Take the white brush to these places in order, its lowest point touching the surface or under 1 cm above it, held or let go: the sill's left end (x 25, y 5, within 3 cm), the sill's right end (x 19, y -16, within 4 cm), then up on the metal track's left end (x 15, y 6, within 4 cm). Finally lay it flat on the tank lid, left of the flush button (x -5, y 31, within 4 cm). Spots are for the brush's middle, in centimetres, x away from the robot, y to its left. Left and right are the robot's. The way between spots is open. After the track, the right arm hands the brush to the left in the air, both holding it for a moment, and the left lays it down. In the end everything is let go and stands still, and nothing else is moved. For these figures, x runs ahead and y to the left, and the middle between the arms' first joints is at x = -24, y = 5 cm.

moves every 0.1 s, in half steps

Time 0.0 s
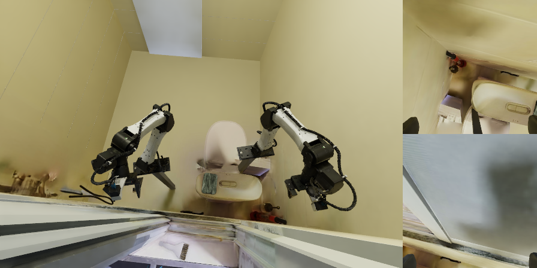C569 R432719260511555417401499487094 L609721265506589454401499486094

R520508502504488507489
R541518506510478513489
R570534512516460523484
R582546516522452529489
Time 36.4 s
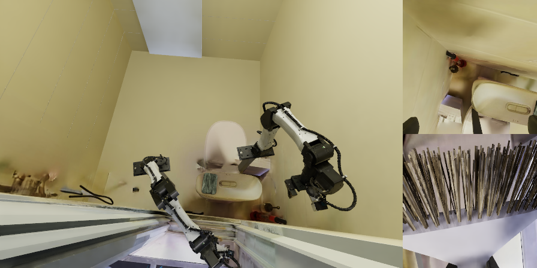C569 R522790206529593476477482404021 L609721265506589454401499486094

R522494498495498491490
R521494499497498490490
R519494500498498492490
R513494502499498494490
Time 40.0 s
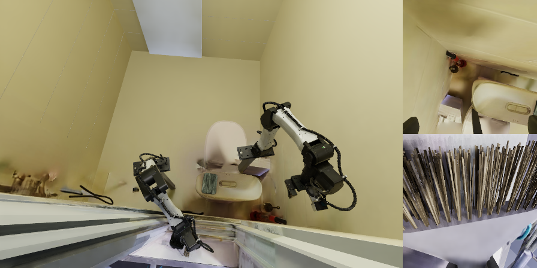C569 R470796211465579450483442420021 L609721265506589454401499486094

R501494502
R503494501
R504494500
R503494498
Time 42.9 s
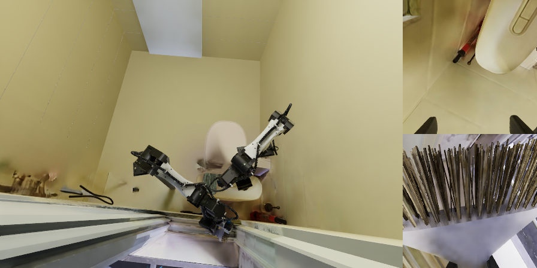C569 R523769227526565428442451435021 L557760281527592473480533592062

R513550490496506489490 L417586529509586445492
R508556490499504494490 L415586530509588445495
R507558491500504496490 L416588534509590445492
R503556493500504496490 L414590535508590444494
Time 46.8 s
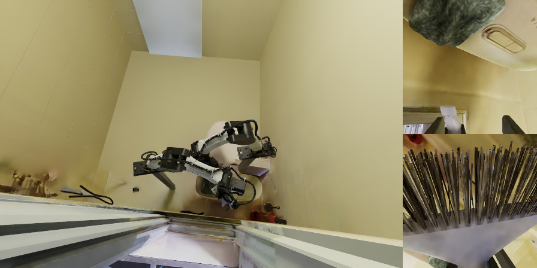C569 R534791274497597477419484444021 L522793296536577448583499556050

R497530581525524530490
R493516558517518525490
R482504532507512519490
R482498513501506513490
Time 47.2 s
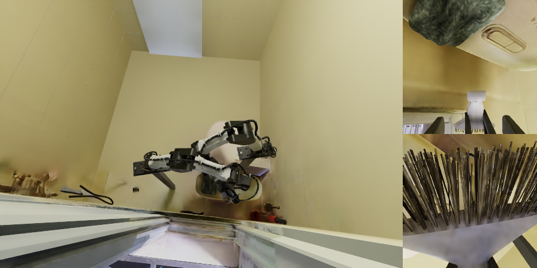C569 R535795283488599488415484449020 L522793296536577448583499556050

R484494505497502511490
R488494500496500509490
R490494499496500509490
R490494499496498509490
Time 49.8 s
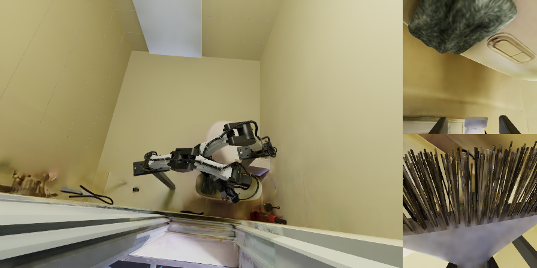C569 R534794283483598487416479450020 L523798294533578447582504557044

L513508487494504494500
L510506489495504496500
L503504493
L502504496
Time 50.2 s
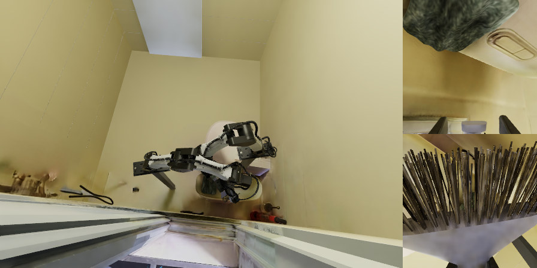C569 R534794283483598487416479450020 L524799293533577445583503555044

hold
hold
hold
L501500502500498500460
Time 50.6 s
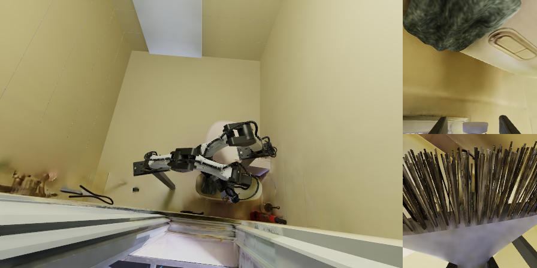C569 R534794283483598487416479450020 L524799292533576444584504555033

L501500502502498499460
L501500502500498500478
L500500500500498500481
L500500500500498500481
L500500500500498500481
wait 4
R501500502500500500527
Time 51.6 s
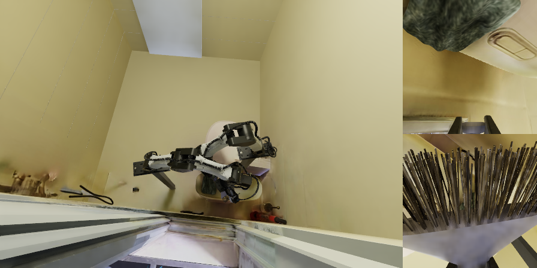C569 R534794283483598487416479450022 L525799292533576444584504555019

R499500503500500500527
R499500503500500500522
L498496501
L497496502
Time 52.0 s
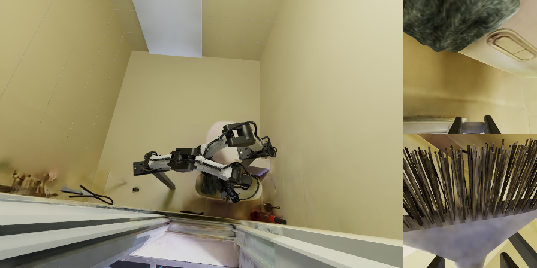C569 R534794283483598487416479450046 L525800292534576444583503556019

L497496502
R496472498 L497496502
R493442497 L498496501
R456414466 L502506503504498507490
R418394437 L509518507509494515490
R380402409 L545534508520484521490
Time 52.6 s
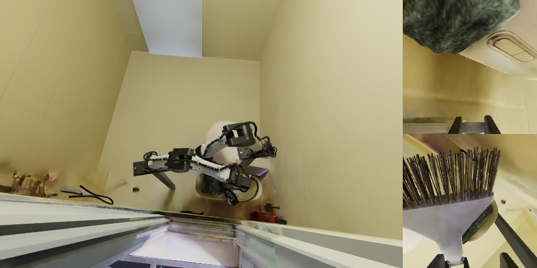C569 R529787278483598488416479451046 L526801292534577447582503557019

R363414391 L576544510526474528490
R385446413 L601546505532464537490
R416472438498490501500 L602548502534458545490
R457484467496488500500 L602556499531460547490
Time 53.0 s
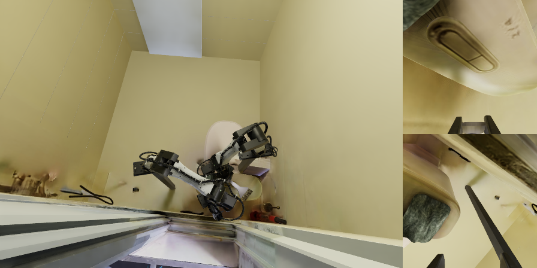C569 R511779265481598492414479454046 L549808292538587468565500576019

R485486486493488497500 L598564497525462546490
R498482489491490493500 L572572499516480535490
R501480490490494492500 L546574498505494525490
R499480491490494492500 L504564495498506520490
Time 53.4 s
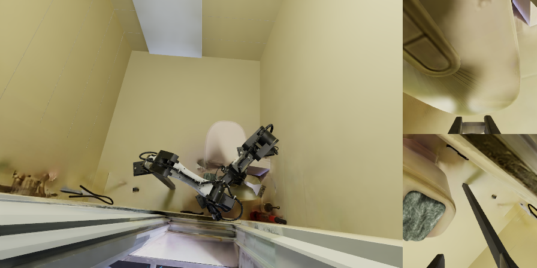C569 R510780265480598492416479451046 L567817294535592483550497587019

R501478490490496492500 L488556496498508515490
R501480490491496493500 L483542494498506515490
R504488491493498497500 L483532494498506515490
R500498496 L490526503500504512490
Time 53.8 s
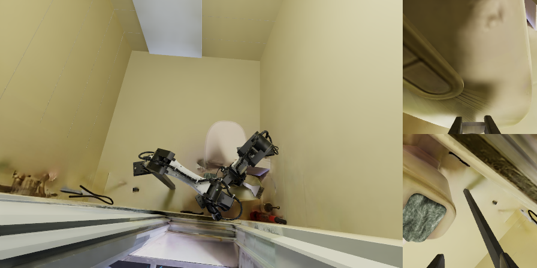C569 R510777264484598488416480450046 L566823293532593481552500586019

R499504498 L498526513504504507490
R499504498 L501520513503504505490
R500504500 L501516513503504505490
R498504501 L499510510501504506490
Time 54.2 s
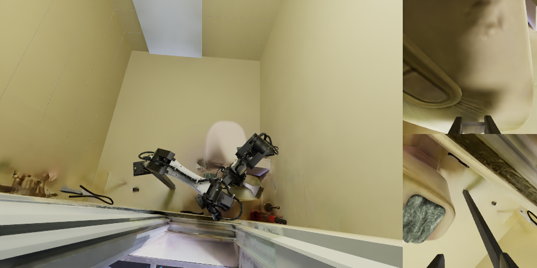C569 R510777263484598487416480450046 L566824293532593482552499586019

R498504501 L496510509501504506490
R498504501 L497510511503504505490
R498504501 L499510510503504505490
R498504501 L499508510503504505490
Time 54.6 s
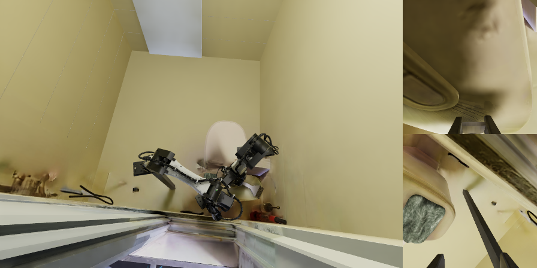C569 R510777263484598487416480450046 L566825294531593482552499585019

L497506507502504503490
L497502502
R498504501 L495502499
L497500499
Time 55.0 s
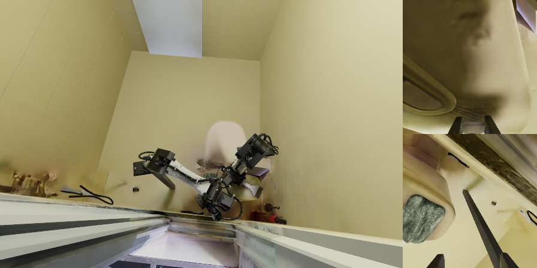C569 R510777263484598487416480450046 L566826294529594482553499585019

hold
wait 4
L502498499500500500514
hold
L500496500500500500516
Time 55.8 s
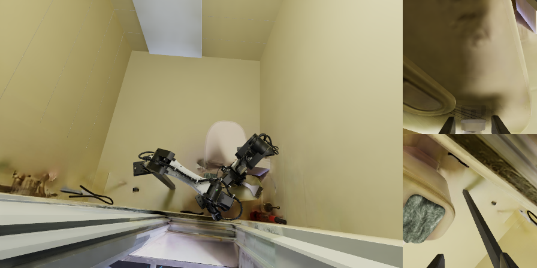C569 R510777263484598487416480450046 L566826294529594482553499585032

hold
hold
hold
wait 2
L500480500500500500509
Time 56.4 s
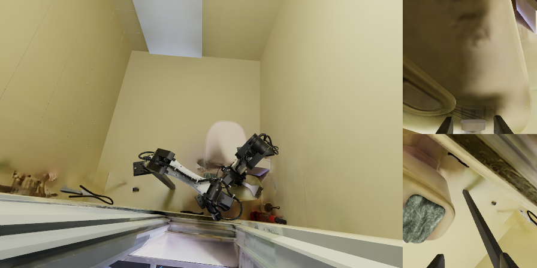C569 R510777263484598487416480450046 L566825294529594482553499585037

L500462500500500500510
L493422504500500500505
L487392510
L487398517
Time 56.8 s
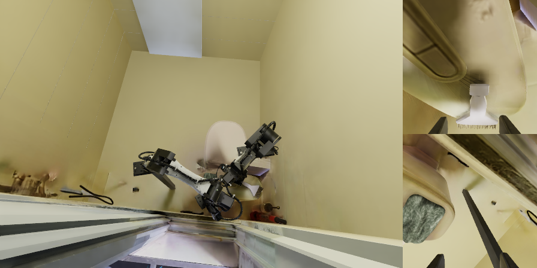C569 R510777263484598487416480450046 L563814293526594479555504584044

L492418521506496494500
L509458527508494490500
L516482523508494490500
L510490513506494494500
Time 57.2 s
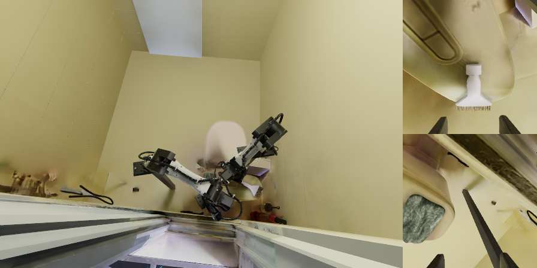C569 R510777263484598487416480450046 L563807296529594481555499584044

L499492503
L495494499
L491494496
L491494496
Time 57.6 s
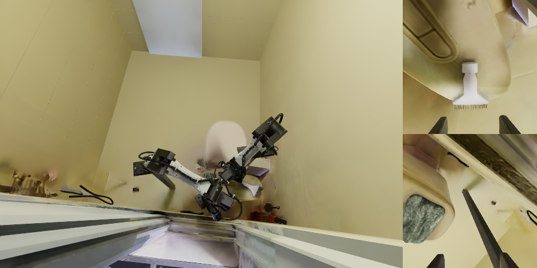C569 R510777263484598487416480450046 L563806296530594482553498584044

L493496497
hold
hold
hold
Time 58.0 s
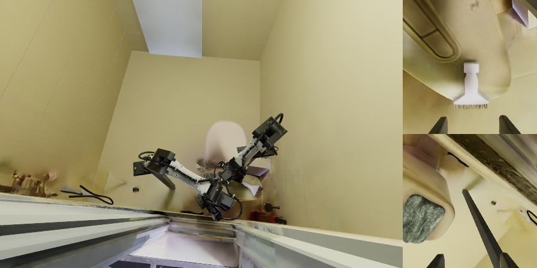C569 R510777263484598487416480450046 L563806296530594483553499585044

hold
hold
hold
hold
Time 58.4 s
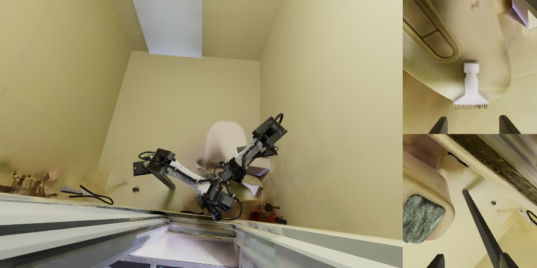C569 R510777263484598487416480450046 L563806296530594483553499585044

hold
hold
hold
hold
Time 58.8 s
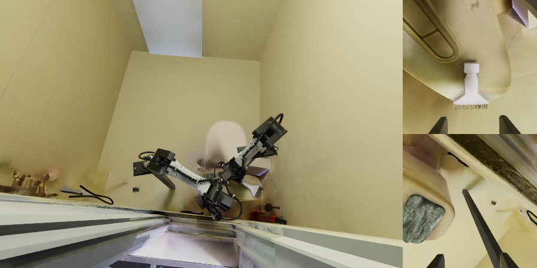C569 R510777263484598487416480450046 L563806296530594483553499585044

hold
hold
hold
hold
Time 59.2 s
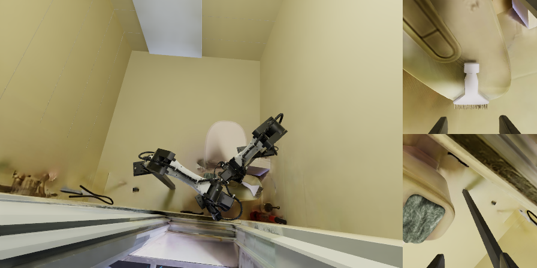C569 R510777263484598487416480450046 L563806296530594483553499585044

done
